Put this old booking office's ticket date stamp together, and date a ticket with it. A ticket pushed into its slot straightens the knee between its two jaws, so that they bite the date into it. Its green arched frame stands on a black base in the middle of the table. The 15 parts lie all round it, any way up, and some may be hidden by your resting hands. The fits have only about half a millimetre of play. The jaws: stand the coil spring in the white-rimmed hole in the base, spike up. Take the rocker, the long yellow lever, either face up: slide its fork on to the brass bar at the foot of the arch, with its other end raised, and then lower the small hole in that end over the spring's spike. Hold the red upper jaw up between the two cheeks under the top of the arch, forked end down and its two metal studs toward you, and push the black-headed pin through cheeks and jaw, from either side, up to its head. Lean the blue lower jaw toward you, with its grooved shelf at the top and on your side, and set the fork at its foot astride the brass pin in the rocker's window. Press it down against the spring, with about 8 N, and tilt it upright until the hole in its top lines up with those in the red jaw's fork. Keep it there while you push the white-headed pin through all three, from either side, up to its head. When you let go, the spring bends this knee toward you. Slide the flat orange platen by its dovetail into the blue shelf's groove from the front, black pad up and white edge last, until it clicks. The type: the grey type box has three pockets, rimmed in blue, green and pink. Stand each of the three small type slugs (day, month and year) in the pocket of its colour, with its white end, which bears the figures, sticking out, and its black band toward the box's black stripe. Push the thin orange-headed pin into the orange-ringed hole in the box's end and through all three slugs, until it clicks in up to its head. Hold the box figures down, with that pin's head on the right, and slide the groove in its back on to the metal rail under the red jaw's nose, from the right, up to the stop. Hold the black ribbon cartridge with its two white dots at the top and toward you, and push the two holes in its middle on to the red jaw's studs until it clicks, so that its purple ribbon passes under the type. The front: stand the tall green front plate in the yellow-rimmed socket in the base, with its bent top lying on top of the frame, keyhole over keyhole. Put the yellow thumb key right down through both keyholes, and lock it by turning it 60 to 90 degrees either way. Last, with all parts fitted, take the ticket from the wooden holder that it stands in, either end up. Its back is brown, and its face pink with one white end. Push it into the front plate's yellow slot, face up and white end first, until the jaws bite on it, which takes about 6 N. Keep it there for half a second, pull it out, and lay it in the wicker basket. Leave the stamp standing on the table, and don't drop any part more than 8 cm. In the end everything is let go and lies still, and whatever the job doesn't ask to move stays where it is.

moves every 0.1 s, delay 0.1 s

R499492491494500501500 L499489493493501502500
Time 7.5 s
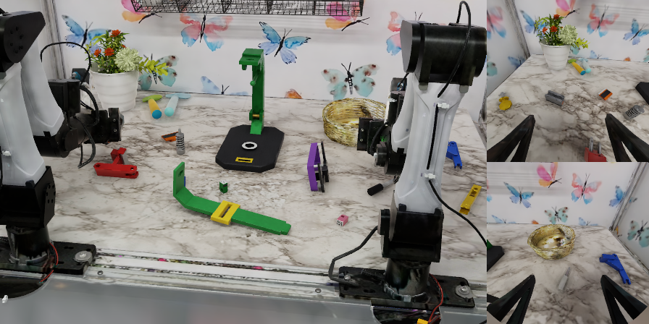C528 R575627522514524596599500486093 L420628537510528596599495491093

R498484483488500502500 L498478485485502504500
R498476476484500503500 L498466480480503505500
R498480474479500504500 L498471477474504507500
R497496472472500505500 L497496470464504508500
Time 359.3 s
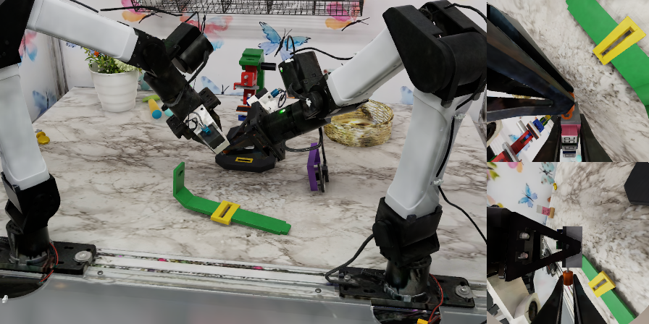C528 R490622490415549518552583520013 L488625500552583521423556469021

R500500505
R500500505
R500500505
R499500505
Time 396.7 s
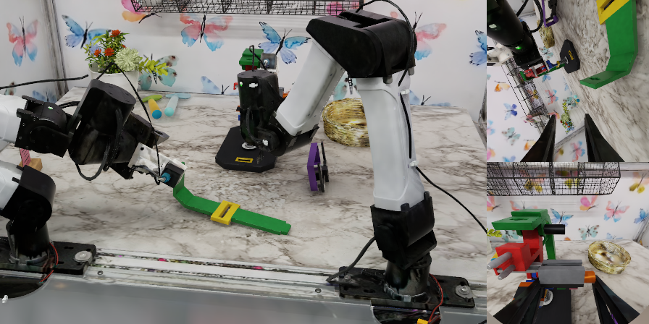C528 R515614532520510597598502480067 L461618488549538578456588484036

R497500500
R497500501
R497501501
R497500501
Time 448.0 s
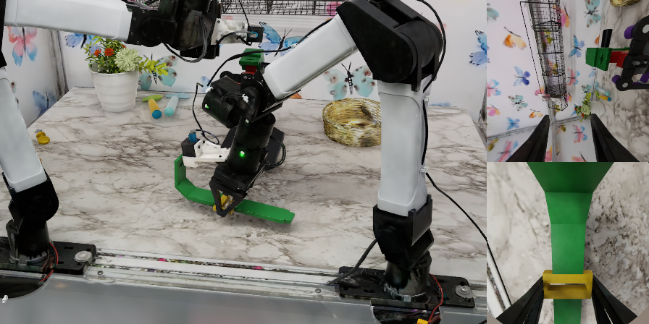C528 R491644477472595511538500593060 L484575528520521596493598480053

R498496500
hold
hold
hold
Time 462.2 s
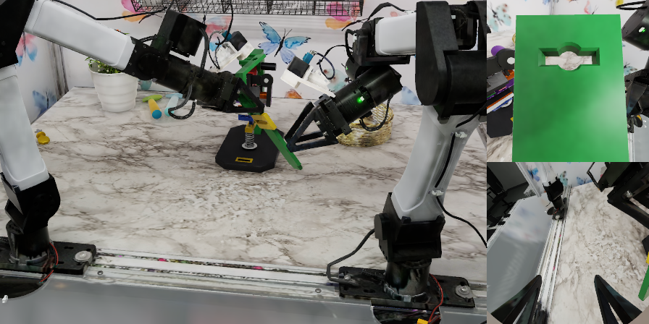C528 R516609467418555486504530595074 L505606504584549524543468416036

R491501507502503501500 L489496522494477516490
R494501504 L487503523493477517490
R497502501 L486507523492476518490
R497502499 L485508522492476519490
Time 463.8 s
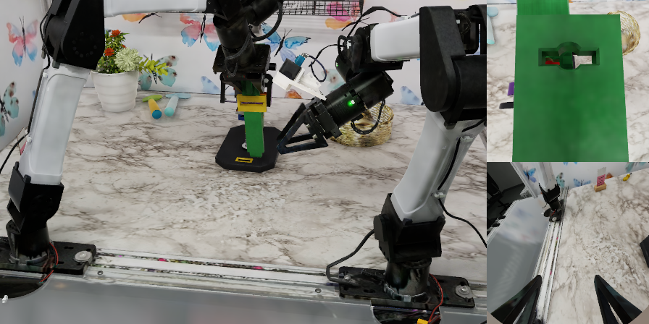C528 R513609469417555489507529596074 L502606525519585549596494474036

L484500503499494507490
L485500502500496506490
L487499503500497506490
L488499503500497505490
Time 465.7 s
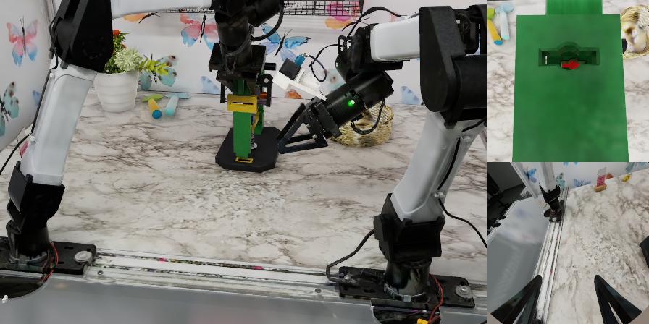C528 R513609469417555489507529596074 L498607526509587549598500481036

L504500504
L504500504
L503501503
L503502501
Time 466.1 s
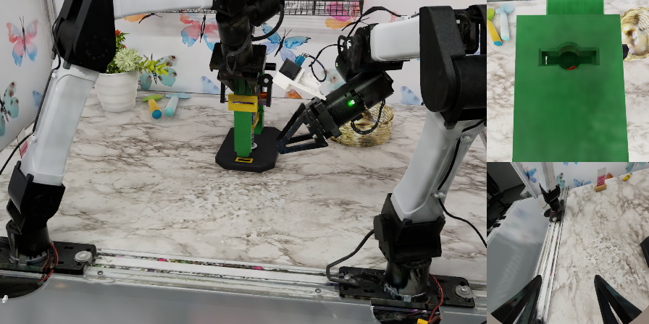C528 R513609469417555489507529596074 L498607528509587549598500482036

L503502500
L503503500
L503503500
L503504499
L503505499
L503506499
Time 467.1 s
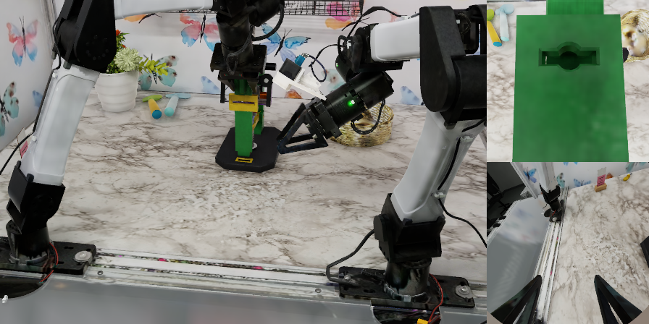C528 R513609469417555489507529596074 L499607528510587549598500482036

L501507498
L501506498
L502502499
L503500499
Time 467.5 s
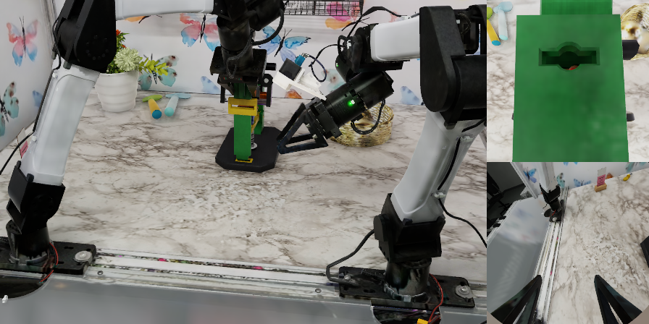C528 R513609469417555489507529596074 L498609528509587549598501481036

L503500499
L502500499
L501501498
L501501498
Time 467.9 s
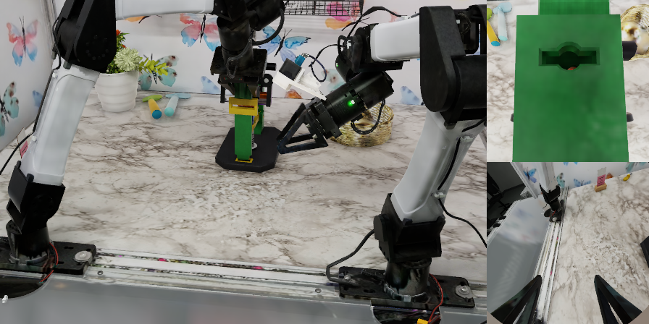C528 R513609469417555489507529596074 L499609528509587549598501481036

L501501498
L501501498
L501501498
L501501498
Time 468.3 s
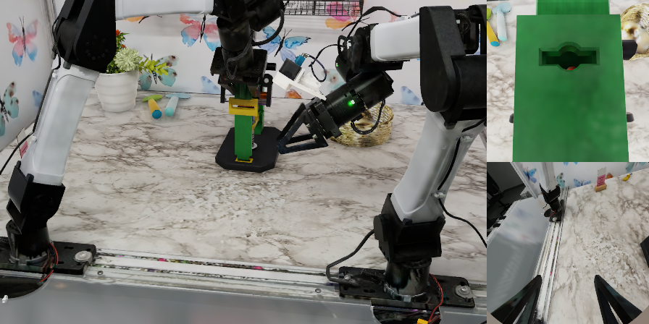C528 R513609469417555489507529596074 L499609528509587549598501480036

L501502499
L501503499
hold
L500500500
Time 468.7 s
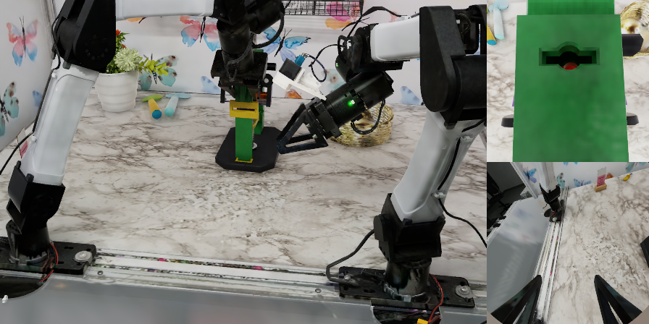C528 R513609469417555489507529596074 L499611528510587548598500480036

L500501500
L500503500
L500504500
L500505500
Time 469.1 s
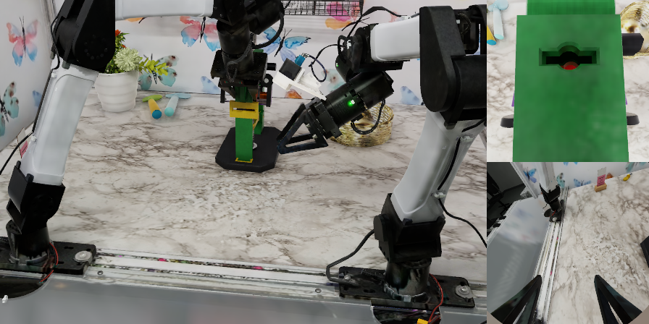C528 R513609469417555489507529596074 L499611528510587548598500480036

L500506500
L500507500
L500506501
L501503501
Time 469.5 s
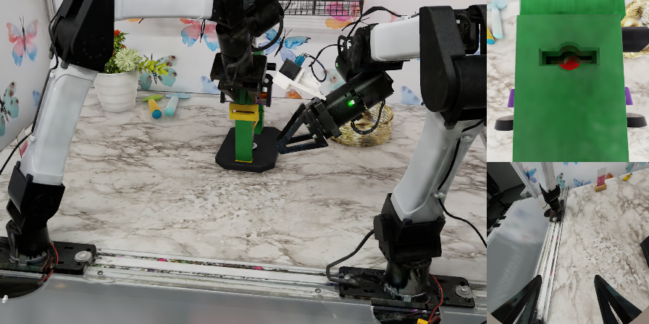C528 R513609469417555489507529596074 L499612528510587548598500479036

L501502501
L500502501
L500502501
L501502500
L500502501
L500502501
L500502501
L500502501
L500502500
L501502500
L500502500
L501502499500500501525
L502501498500501501525
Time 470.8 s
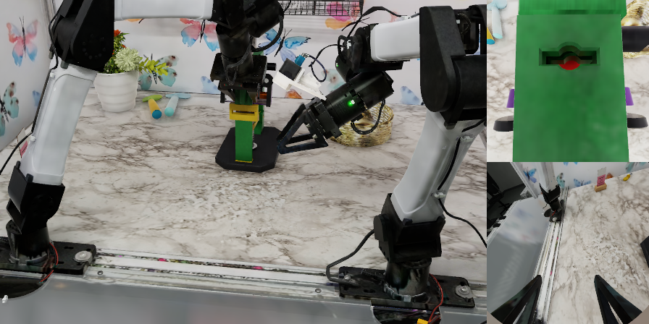C528 R513609469417555489507529595074 L499612528510587549598500479039

L502501498500501501517
L500498498
L498489495
L497483491
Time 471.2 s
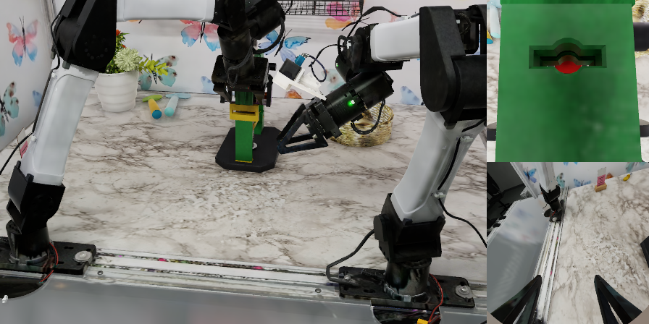C528 R513609469417555489507529595074 L500613528510587548598500479059

L494466481
L493450472
L485457473
L475471478
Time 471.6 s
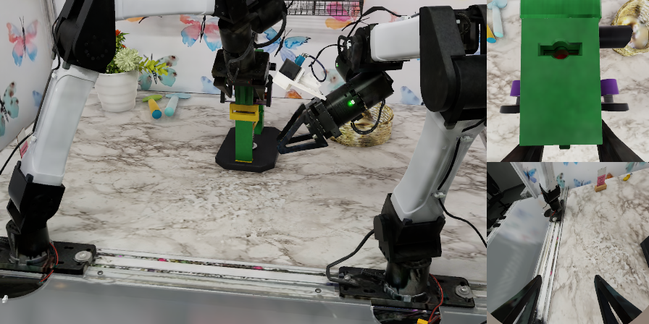C528 R513609469417555489507529595074 L500608525510587547598500479059

L458489484501498501500
L453499487
L455500493502498500500
L458496499502495499500
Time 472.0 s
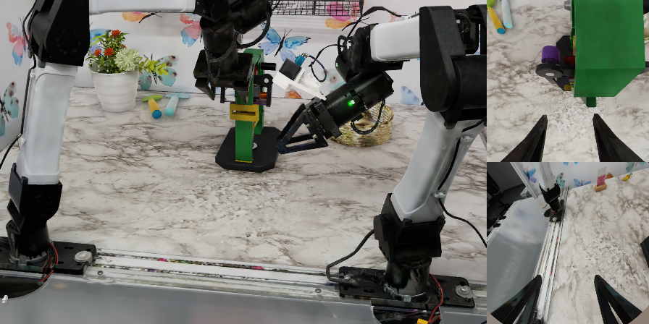C528 R513609469417555489507529595074 L489609518507589546598502480059

L460494503501494498500
L458496503500492499500
L468495501500494499500
L468496500499495499500
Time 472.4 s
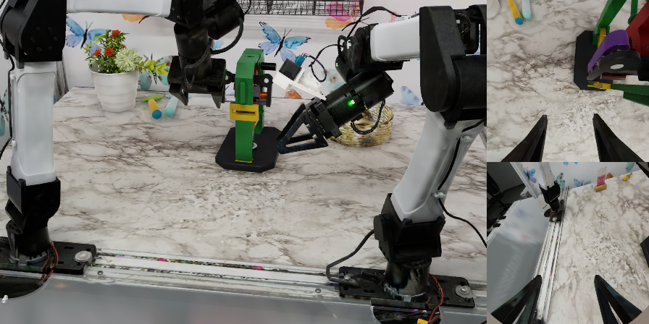C528 R513609469417555489507529595074 L476612520502589545599504488059

L466497500499495498500
L457500501497493499500
L467496501499495499500
L469496502499496498500
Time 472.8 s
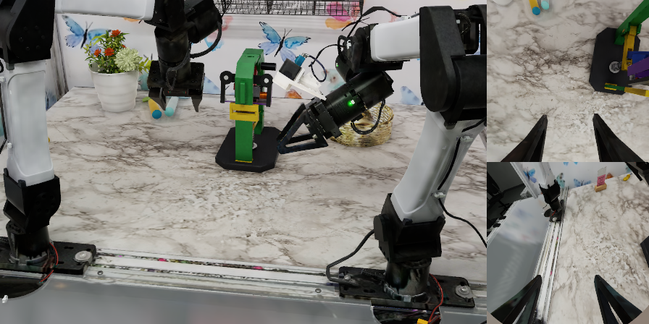C528 R513609469417555489507529595074 L465614521498590543600504497059

L467498502498497498500
L460501502497495499500
L469497502499497499500
L471497501499498499494
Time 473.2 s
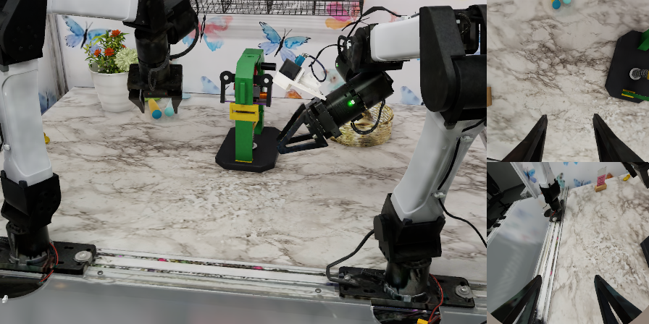C528 R513609469417555489507529595074 L455617523495592540600504504059

L469498503499498498494
L462500505498496498500
L470498504499497499500
L472498504499498499500
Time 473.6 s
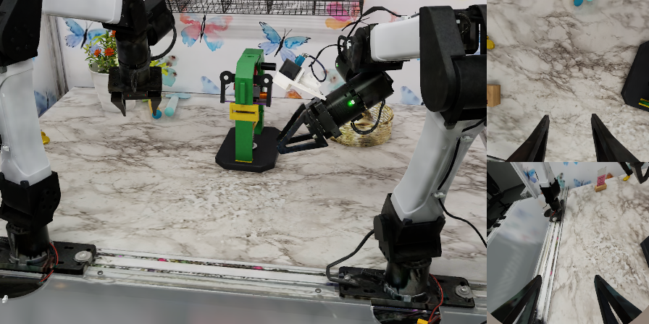C528 R513609469417555489507529595074 L443620527492593537599504513054

L471499505499499498500
L463502506498497498500
L471499504
L474499504498499498500
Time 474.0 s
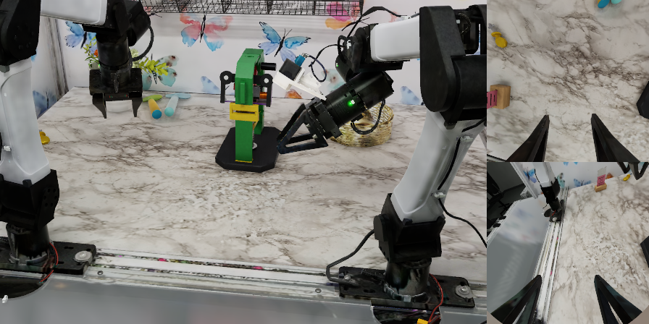C528 R513609469417555489507529595074 L431622530490594534598503520054

L473501507498499498500
L466504509497497498500
L474504507498498499500
L476504508498499499500
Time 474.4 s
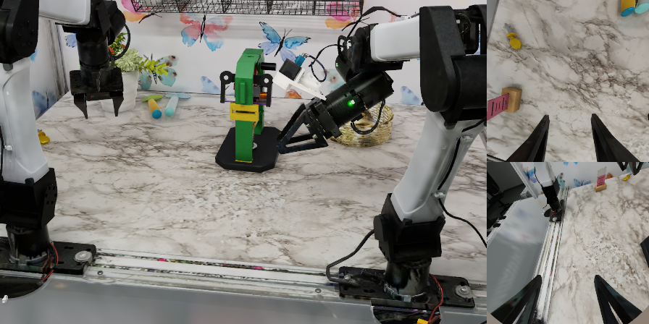C528 R513609469417555489507529595074 L421624533489594531596502527054

L475503511498498498500
L468505514498497497500
L475501512499498498500
L477498514500498498500
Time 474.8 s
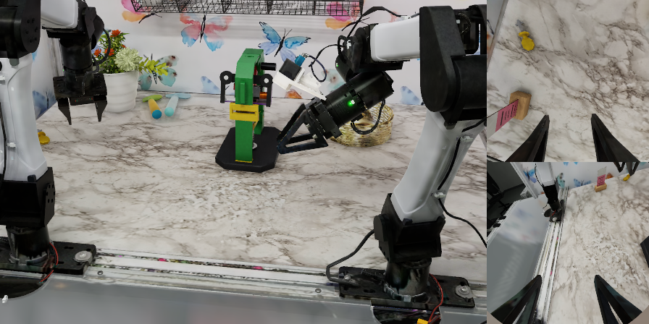C528 R513609469417555489507529595074 L411628536488596526594503533054

L476497517500498497500
L469500521500496497500
L474499515500497497500
L477500514500497497500
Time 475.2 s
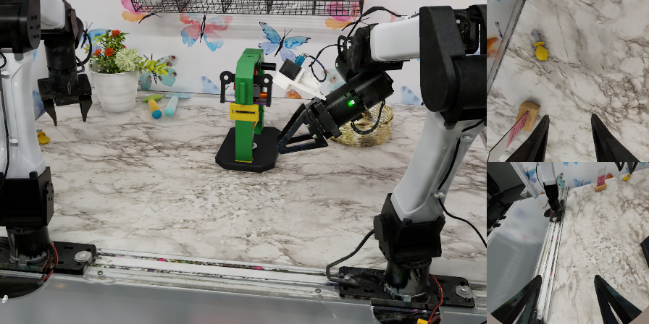C528 R513609469417555489507529595074 L401631540488596524592502539054

L477500517500496497500
L471502522499494496500
L476501515499496497500
L477503514499496497500
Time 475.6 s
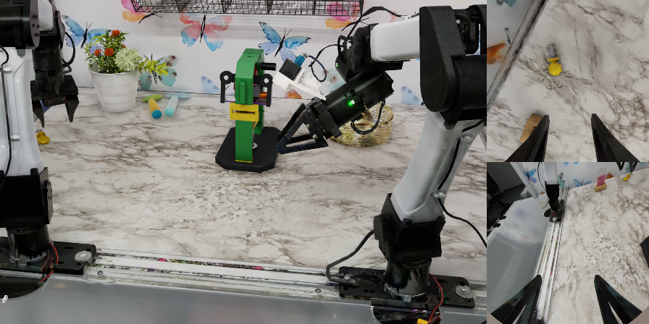C528 R513609469417555489507529595074 L392634546488597522589500546054

L479503515499496496500
L477504520499495496500
L480504515499495496500
L486504510498497497500
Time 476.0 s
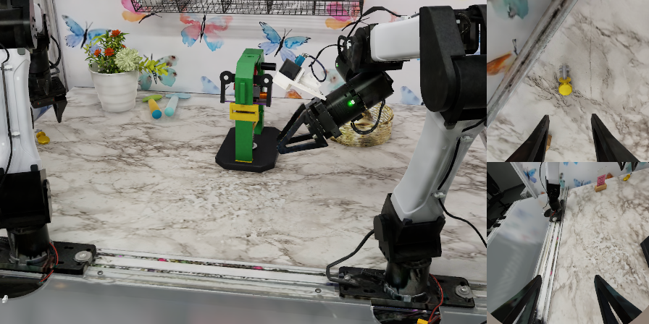C528 R513609469417555489507529595074 L383638553489597521585498552054

L492502509
L494501510
L495501508
L495500506
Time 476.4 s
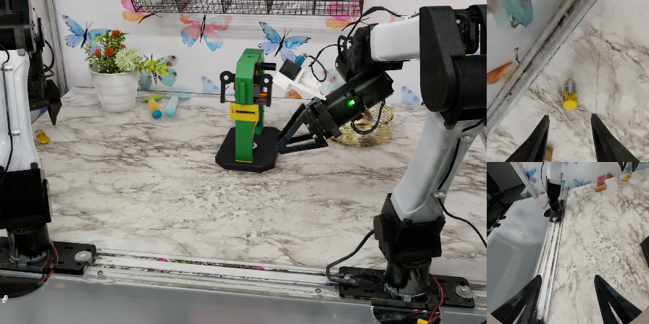C528 R513609469417555489507529595074 L379641556490597520584498555054

L497498504
L500497504
L502498504
L502499505
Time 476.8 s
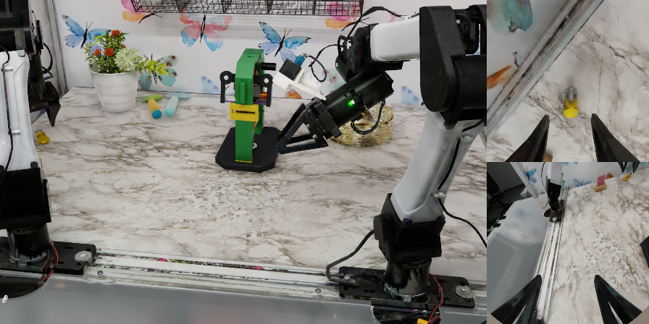C528 R513609469417555489507529595074 L378643558490597520583497555054

L503500506500503499500
L504498504500503499500
L504495504500503499500
L503493503
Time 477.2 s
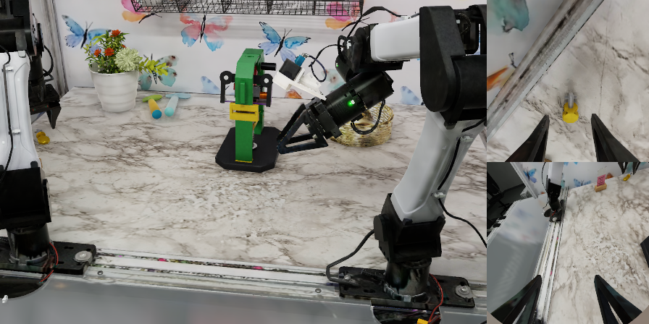C528 R513609469417555489507529595074 L378645559490598519583498555054

L503493503
L503494501
L504494501
L503495500
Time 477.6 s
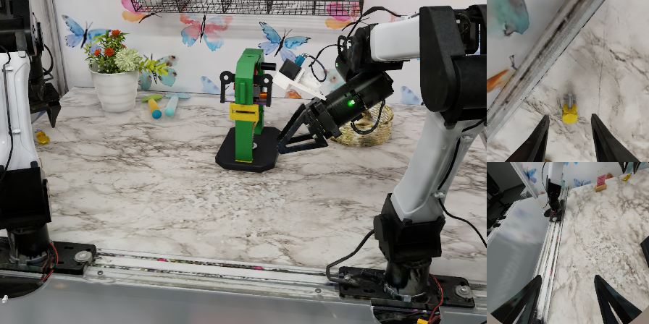C528 R513609469417555489507529595074 L378644560490597520584498555054

L502497499
L501498498
hold
hold
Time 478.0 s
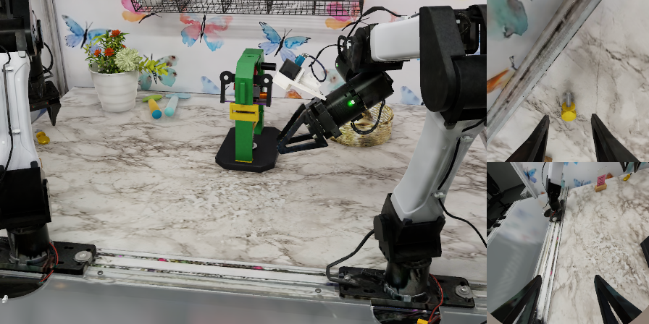C528 R513609469417555489507529595074 L378643560491598519584497553054

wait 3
L500503502
L500506502500499501500
L499510503
L498513503
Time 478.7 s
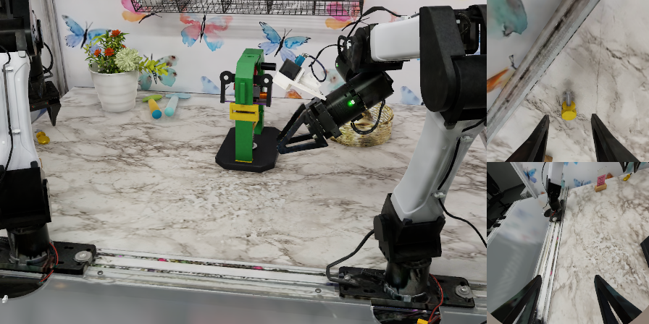C528 R513609469417555489507529595074 L378643560491598519585497553054

L498512503
L498512503
L498512502
L498511501
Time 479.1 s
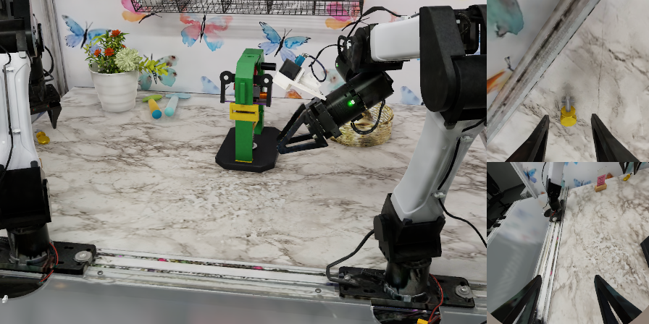C528 R513609469417555489507529595074 L378645561491598519585497553054

L498512500
L498512500
L499512499
L499511498
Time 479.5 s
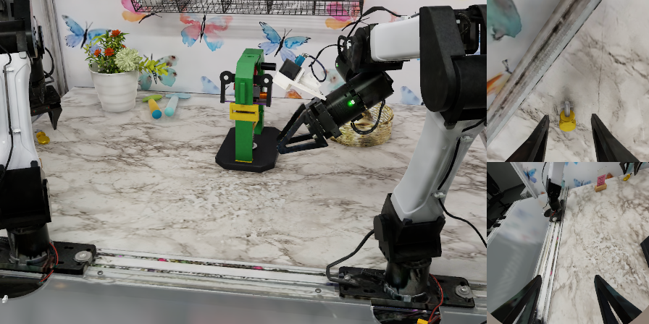C528 R513609469417555489507529595074 L378647562491598520585497553054

L500509497
L500508497
L500508497
L499508496
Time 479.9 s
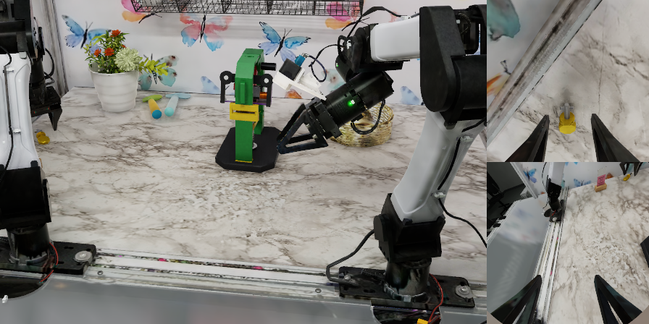C528 R513609469417555489507529595074 L378647562491597520585497553054

L500508496
L500506497
L500503499
hold
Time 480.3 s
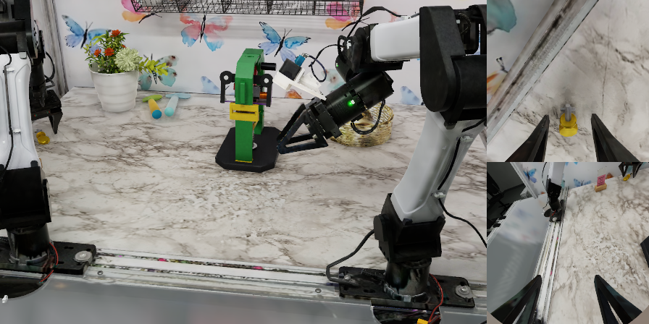C528 R513609469417555489507529595074 L378649561491598519585497553054

hold
hold
L499499499500499501460
L499499500500499501460
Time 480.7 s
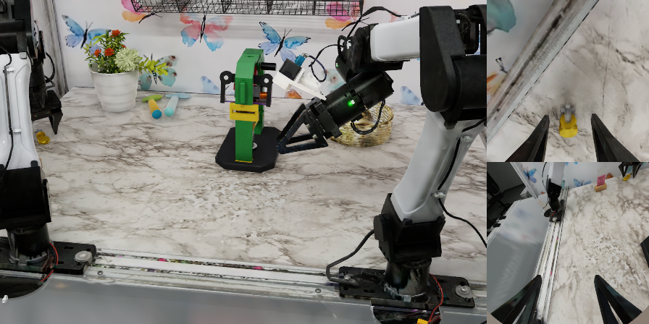C528 R513609469417555489507529595074 L378649561491598519584497553044

L499499500500500501476
L499499500500500501490
L499499499500500501490
L499499500500500500491
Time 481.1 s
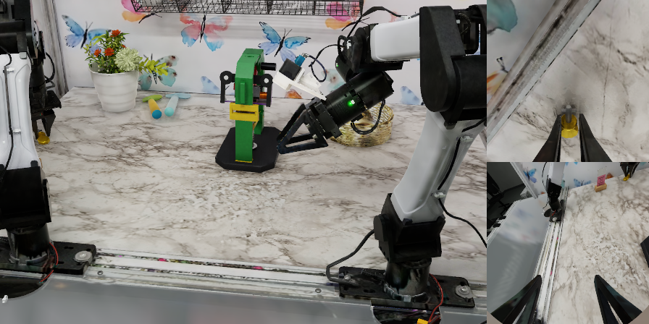C528 R513609469417555489507529595074 L378649561491598519584498554021

L500495500
L501492500
L502484500
L501475500
L500470502
L500467504
L501473503
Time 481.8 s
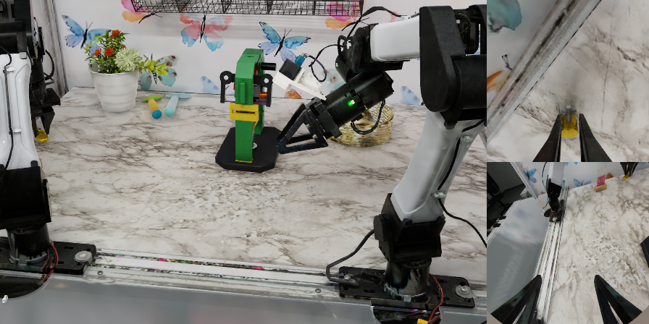C528 R513609469417555489507529595074 L377647560491598517584499554021

L501478502
L501480502
L500480504504500501490
L500480505504500501490
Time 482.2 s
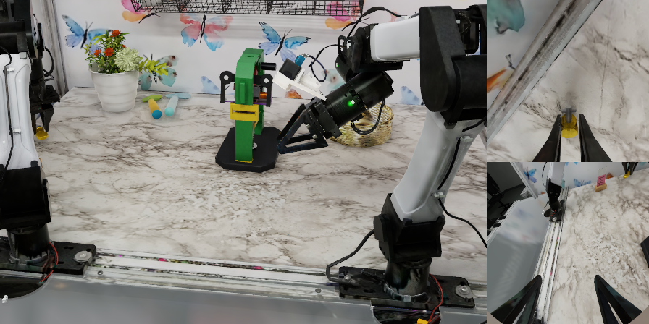C528 R513609469417555489507529595074 L378646560491598516584499554021

L500480506505500501490
L500480506505500501490
L500483505504500501490
L501490504
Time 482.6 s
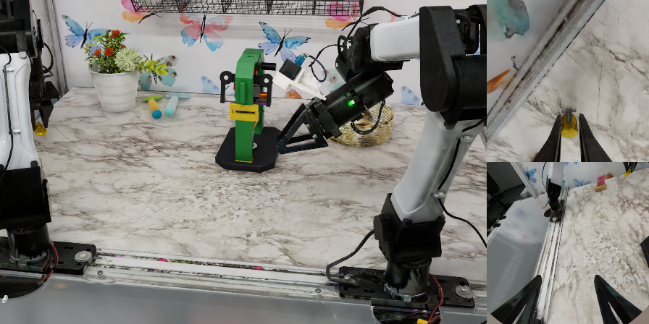C528 R513609469417555489507529595074 L377642560490598518584499554021

L501498501
L502504498
L502505498
L502505499
L502504499
L501504499
L501504498
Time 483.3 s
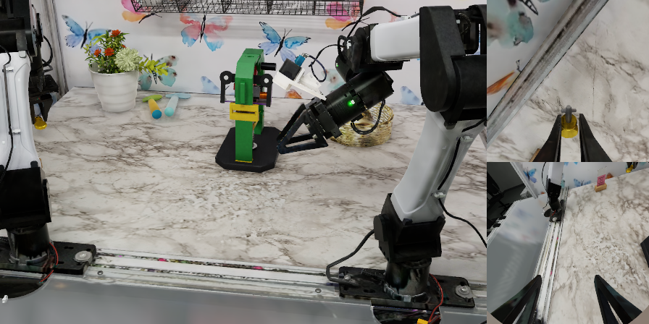C528 R513609469417555489507529595074 L377640561489597520584498554021

L500504498
L500504498
L500504499
R500498504503502502500 L510499494497500496490
R501495507506505503500 L519495489494500492490
R500492511510507505500 L531489484492500488490
R499488513513508507500 L539483482492500486490
